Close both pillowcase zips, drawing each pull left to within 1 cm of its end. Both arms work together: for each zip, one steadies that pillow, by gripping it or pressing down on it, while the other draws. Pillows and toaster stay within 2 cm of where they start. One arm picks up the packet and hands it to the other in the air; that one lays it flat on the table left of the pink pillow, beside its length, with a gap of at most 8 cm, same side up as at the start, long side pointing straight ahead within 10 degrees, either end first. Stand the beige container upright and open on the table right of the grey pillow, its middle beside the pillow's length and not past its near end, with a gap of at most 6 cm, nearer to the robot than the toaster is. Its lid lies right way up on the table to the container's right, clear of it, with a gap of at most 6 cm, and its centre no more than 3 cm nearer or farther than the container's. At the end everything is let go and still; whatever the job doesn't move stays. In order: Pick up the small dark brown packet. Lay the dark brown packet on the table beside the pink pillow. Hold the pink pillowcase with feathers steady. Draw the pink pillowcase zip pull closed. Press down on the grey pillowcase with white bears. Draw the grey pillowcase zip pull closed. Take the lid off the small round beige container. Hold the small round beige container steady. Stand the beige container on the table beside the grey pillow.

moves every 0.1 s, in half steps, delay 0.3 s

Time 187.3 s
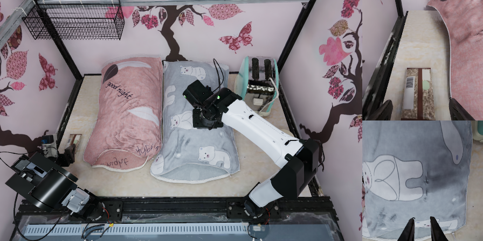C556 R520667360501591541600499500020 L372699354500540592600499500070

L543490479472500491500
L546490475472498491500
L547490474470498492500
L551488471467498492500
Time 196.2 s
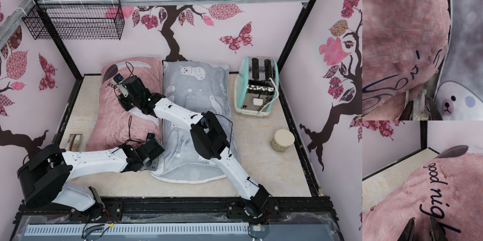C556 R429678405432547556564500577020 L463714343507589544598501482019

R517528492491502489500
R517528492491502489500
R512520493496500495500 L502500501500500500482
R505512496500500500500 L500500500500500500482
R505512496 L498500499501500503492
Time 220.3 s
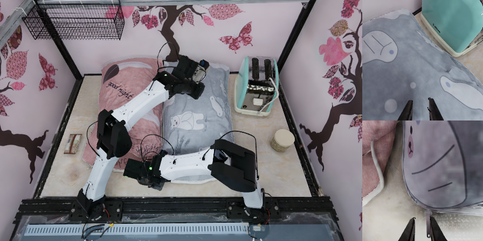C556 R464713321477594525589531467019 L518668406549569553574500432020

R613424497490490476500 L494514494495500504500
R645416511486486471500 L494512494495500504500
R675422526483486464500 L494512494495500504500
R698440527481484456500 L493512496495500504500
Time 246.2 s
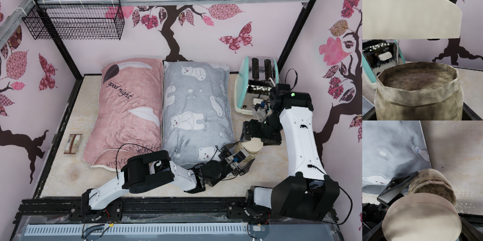C556 R561669340477597507597523495081 L562689342580495559559522422082

R656540537477572466490 L497450491505502482490
R650562545485564468490 L497448491505502482490
R643580553491552470490 L496444492506502480490
R614604543497532476490 L494438491506502477490
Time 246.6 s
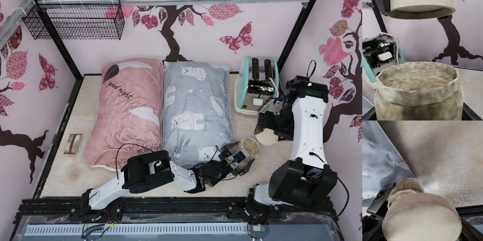C556 R577667345486599507594515471081 L562690342581495559559522422082

R588626530497518483490 L494434491507502476490
R570636518496508488490 L494432491507502476490
R564636516496502488490 L496430492508502474490
R556628514496500488490 L496430492508502474490
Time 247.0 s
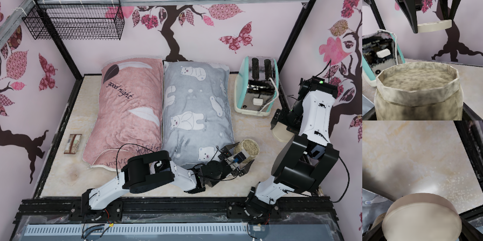C556 R595678353497600506585506447081 L562692342581498559558523422082

R548622508495498489490 L496430492508500474490
R534602499494498491490 L496428492508500474490
R524588492494498491490 L496426492506500473490
R515574488494496491490 L496426492506500473490
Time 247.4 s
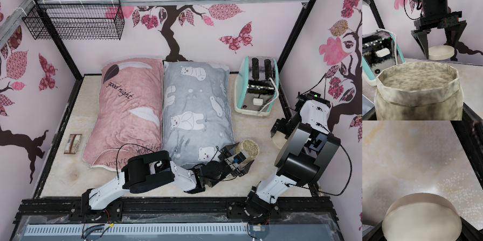C556 R602697354497600503583505444081 L562692341581498559557523421082

R510570485493496493490 L494426494506500473490
R508562481491498496490 L494426494506500473490
R504556476488498497490 L494426494506500473490
R503542473488498497490 L496426492506500473490
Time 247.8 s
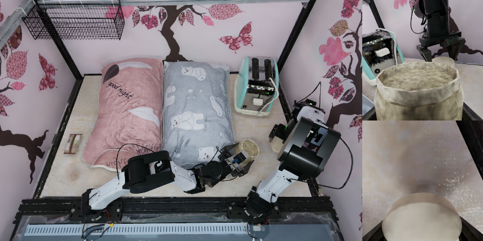C556 R604708355497600504583504444081 L562693341581498559557523421082

R503534473489498495490 L496426492506500473490
R502528475489498495490 L494426494506500473490
R501526474488498497490 L493426496506500473490
R502524472488498497490 L493426496506500473490
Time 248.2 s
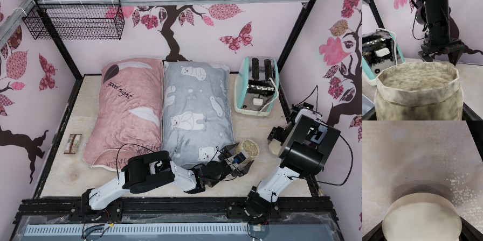C556 R604713355497600504583504444081 L562693341581498559557523421082

R502524472488498497490 L493426496506500473490
R502526472488498497490 L493426496506500473490
R502526472488498497490 L493426496506500473490
R500526471488498497490 L493428496508500474490
R500526471488498497490 L495430497507500476490
R500524471488498497490 L495436497505500479490
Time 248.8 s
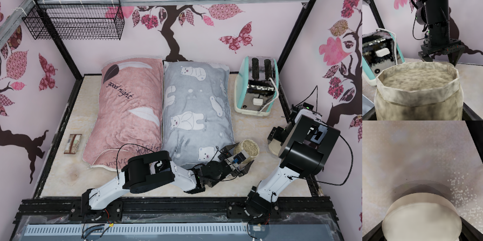C556 R604713356498600504583504444081 L562692341581498559558523421082

R500524471488498497490 L497444498505500482490
R500524471488498497490 L497444498505500482490
R500524471488498497490 L497446498505500482490
R500524471488498497490 L497444498505500482490
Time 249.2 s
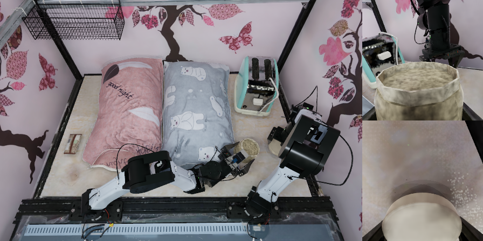C556 R604713356498600504583504444081 L561690341581495559558522422082

R500524471488498497490 L497446498504500483490
R501520477489498498490 L497446498504500483490
R503512485492498497490 L497448498504500483490
R503506492 L497448498504500483490
R502504494 L497448498504500483490
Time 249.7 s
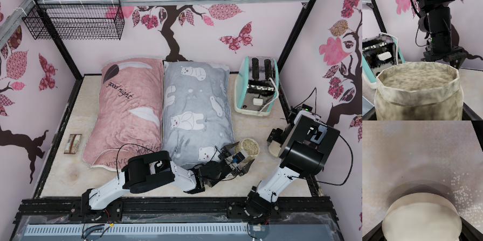C556 R604715354498600502583502444081 L561690341581494559558521422082

R501504496 L497448498504500483490
R501504496 L497448498504500483490
R499504497 L497450498506500484490
R499504497 L497456498503500488490
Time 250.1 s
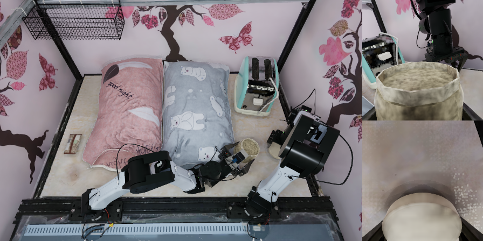C556 R604715353499600500583501445081 L561690341581494559558521422082

R499504497 L498464499504500491490
R499504497 L498472499502500494490
R499504497 L498474499
L498476499
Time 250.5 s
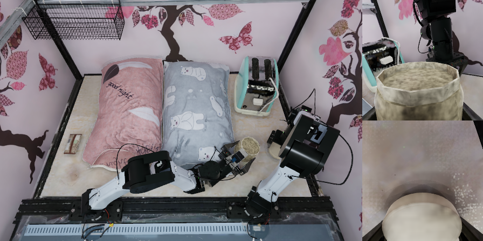C556 R605716353499600500584500445081 L561687341581490558559519422082

L498476499
L498476499
L498476499
L500478500
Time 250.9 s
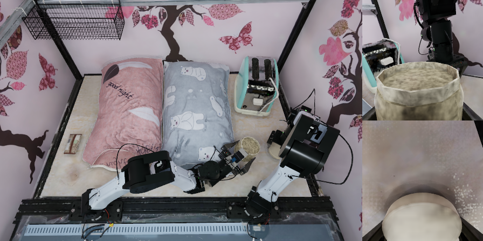C556 R605716353500600499584500445081 L561687341580489558559519422082

L500486500
L500496500
hold
L502506501
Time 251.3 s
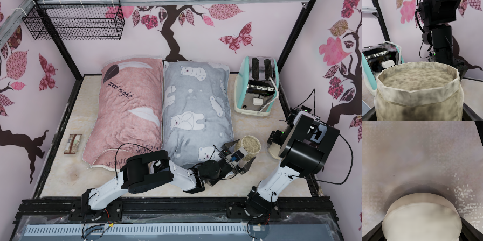C556 R605716353500600499584500445081 L561684341580487558560518422082

L502504501
L502506501
L502504501
L500506500
R500500500500500500514 L502506501
R500498500500500500512 L502504501
R500500500500500500512 L500504500
L500506500
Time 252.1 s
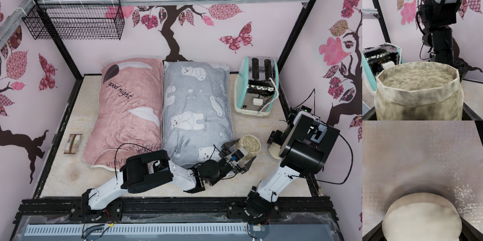C556 R605716353500600499584500445081 L561683341580487558560518422082

L502506501
L502506501
L502506501
L502506501
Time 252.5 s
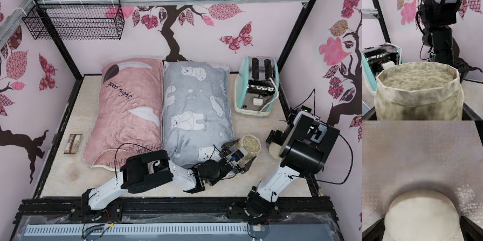C556 R605716353499600499584500445092 L561683341580487558560518422082

L502504501
R496486492496500502500 L500504500
R488474485494500506500 L500504500
R483440482493500507500 L500506500
R482406483494498508500 L502504501
R470374487502488511500 L502504501
R452358482507480514500 L500504500
R427360468510472521500 L500504500
R411364457509468526500 L500506500
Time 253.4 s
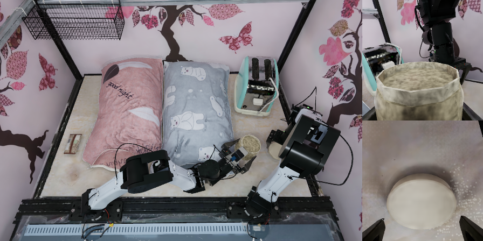C556 R603710350496600495584500446092 L561683341580487558560518422082

R403370454507466529500 L502504501
R399370456509464530500 L502506501
R391378461509470526500 L502506501
R382384464512476522500 L500506500
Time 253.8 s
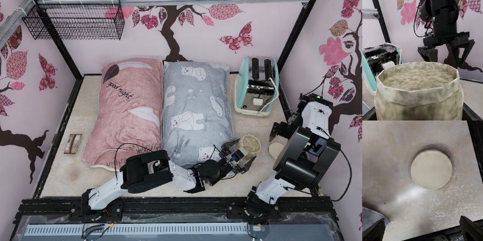C556 R597690347491600499589508455092 L561683341580487558560518422082

R370414468510486514500 L500504500
R368440471509494511500 L502504501
R381466473506500509500 L500504500
R399482475503506507500 L502506501
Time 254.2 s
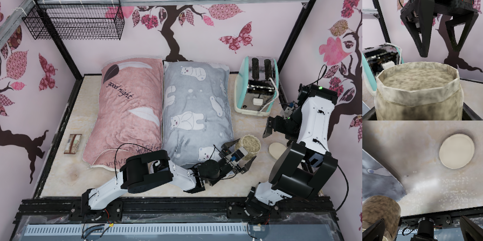C556 R583674344483599503594517471092 L561683341580487558560518422082

R431496480500508507500 L500506500
R457506485498508506500 L500504500
R480504491501508506500 L502504501
R488498497504506505500 L502506501
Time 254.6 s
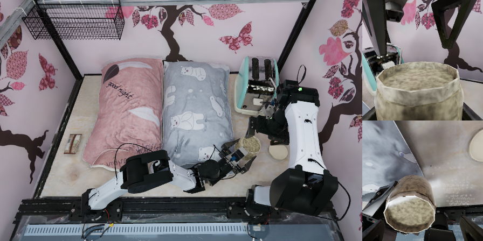C556 R566669341482598505596519479092 L561683341580487558560518422082

R487490501507504504500 L500504500
R488488499507502504500 L500506500
R488488499507502504500 L502506501
R488488499507502504500 L502504501
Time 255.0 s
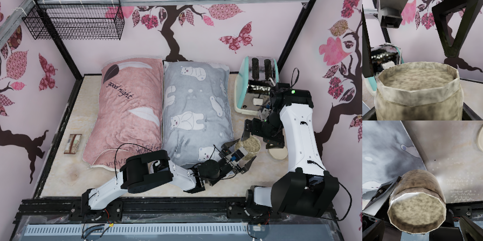C556 R563671339481598502595519476092 L561683341580487558560518422082

R488488499507502504500 L502504501
R488488499507502504500 L502504501
R488488499507502504500 L502504501
R488488499507502504500 L502504501
R488490499505500503500 L500506500
R493494500 L500504500
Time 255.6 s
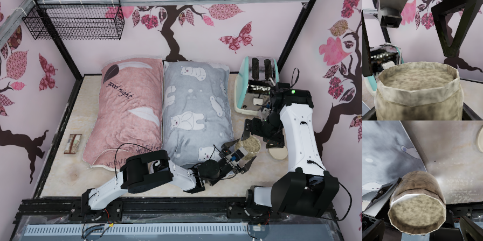C556 R563671339481598503595519476092 L561683341580487558560518422082

R496496502 L500504500
L500506500
L502504501
R497506505502500501500 L500506500
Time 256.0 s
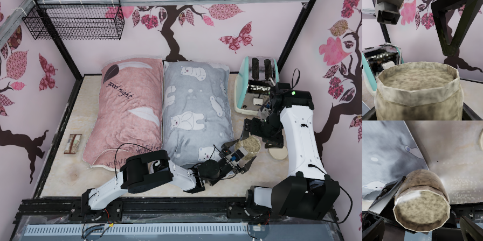C556 R562670339480598505595520476092 L561683341580487558560518422082

R496516509504502501500 L500504500
R494524506 L502504501
R493530503 L500504500
R495528504 L500504500
R496526507 L500504500
R496524507 L500504500
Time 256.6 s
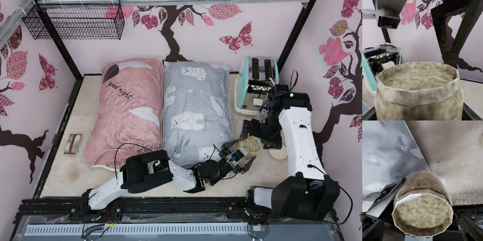C556 R561672339480598505595521476092 L561683341580487558560518422082

R494524506502500501500 L502504501
R496520502 L500504500
R496516499500498500500 L500504500
R497510501 L500504500
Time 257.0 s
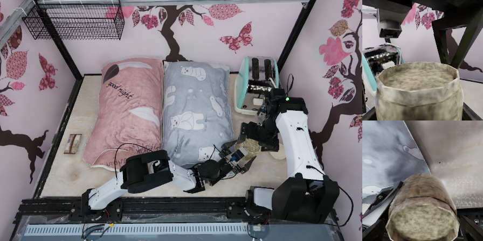C556 R560676339480598505595521476092 L561683341580487558560518422082

R497506501 L500504500
R500504500 L502504501
R501504498 L500504500
R501504498 L500504500
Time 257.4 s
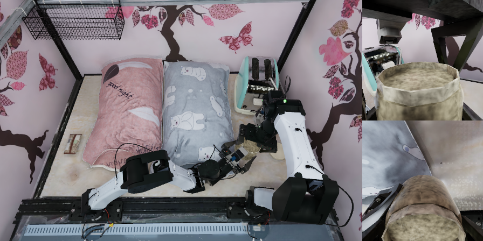C556 R560678339479598505595521476092 L561683341580487558560518422082

R501504498 L500504500
R501504498 L502504501
R501504498 L500504500
L500504500
L501504498
L502504501
L500504500
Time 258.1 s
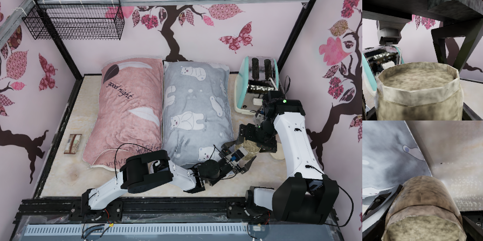C556 R560678339479598505595521476092 L561683341580487558560518422082

L502504501
R500500500500502500460 L500502500
R500500500500502500460 L500500500
R498500499499500502460 L500508500
R498500499499500502460 L500514500499500504490
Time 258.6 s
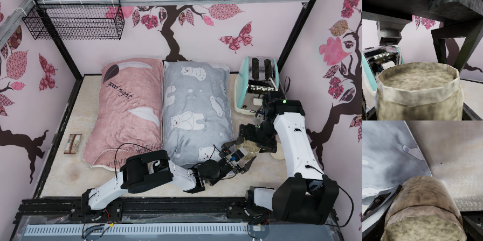C556 R560679339480598505595521476087 L561683341580487558560518422082

R498500499499500502460 L500522500498500506490
L500532500498500511490
L500530500499500509490
L500530500499500509490
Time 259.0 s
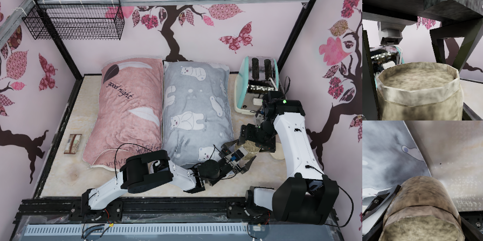C556 R560679339480598505595521476082 L561683341580487559560518422082

L500530500499500509490
L500530500497500508490
L500530500497500508490
L500530500497500508490
L500530500499500509490
L500530500499500509490
L500530500499500509490
L500530500497500508490
L500530500497500508490
L500530500497500508490
L500530500499500509490
L500530500499500509490
L500528500499500509490
L500528500497500508490
L500528500497500508490
L502528501499500509490
L502528501499500509514
L500528500499500509512
L502528501497500508511
L502534501497500512500
R504498501 L504540501497500515500
R504498501 L503542502497500515500
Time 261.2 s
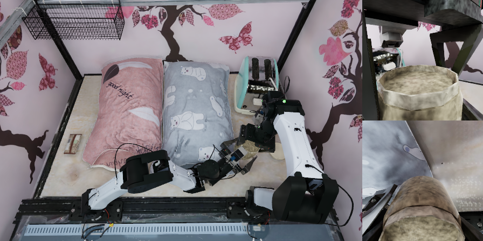C556 R559679339479598505595522476082 L561682341580485559560517422092

R504498501 L503542502497500515500
R504498501 L504542501497500515500
R504498501 L504542501497500515500
R504498501 L492540494497498512500
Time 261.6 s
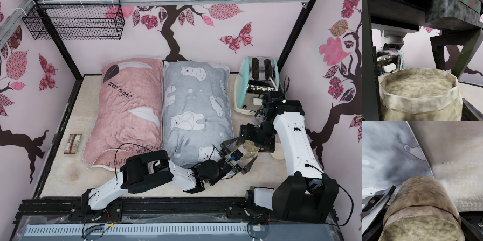C556 R559679339478597504595522476082 L560681341579484559561517422093

L479536488498498511500
L459540472497498512500
L445540460497498512500
R516500508500502493490 L432540457493500514500
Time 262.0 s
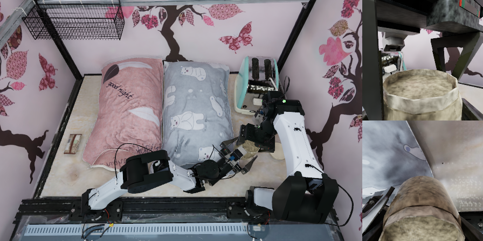C556 R559679339478598504595522476082 L560681341579483558561516422093

R532500517499502487490 L427540458488500518500
R569502544496504473490 L420538473480500525500
R600502570496506463490 L416532482474500528500
R607530591500506464490 L417526495470500530500
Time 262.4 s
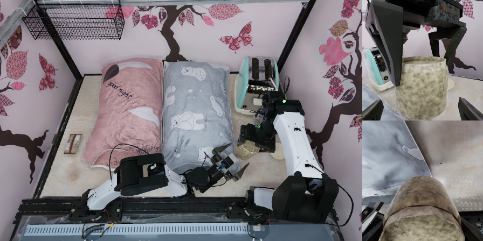C556 R560679339480598504595520476082 L550683334580486558560517421093

R602558600505506467490 L419530499468500534500
R565588568506502477490 L424542502467500538500
R535604538503498488490 L426554503468500541500
R514596507500496493490 L429566505468500544500
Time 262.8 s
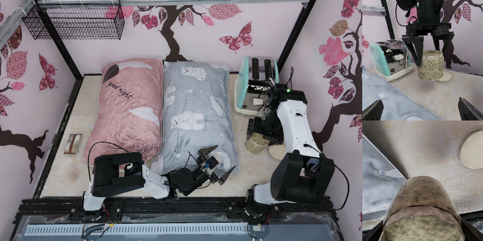C556 R573682349494600501595506470082 L536676330581492558558511420093

R507580500498496496490 L433572503468502544500
R507558507 L438570502469502542500
R508548513 L443566503472502539500
R507540507499498497490 L453562502477500535500
